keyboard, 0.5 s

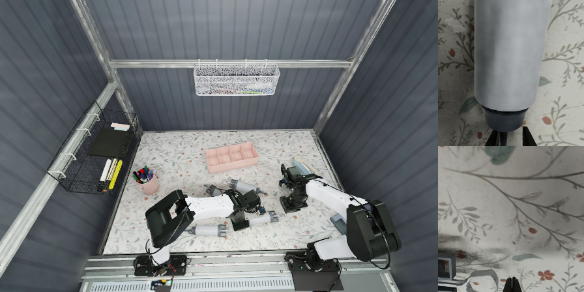R 315 860 337, -3 100 -3, 97 4 22, 2. L 96 869 285, 22 97 5, 23 0 -97, 20. Camera 900, 0 77 64, 100 0 0

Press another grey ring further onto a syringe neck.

R> a7 r40 w10 i3 q3 j1 x1 L> a41 r44 w16 q9
